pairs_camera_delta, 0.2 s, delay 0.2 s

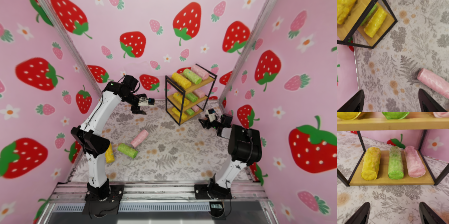R 272 48 865, -53 -36 76, 82 -43 37, 66. L -146 -26 711, 45 35 82, -13 93 -33, 77. Camera 799, 0 -64 -77

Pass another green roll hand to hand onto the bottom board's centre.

done
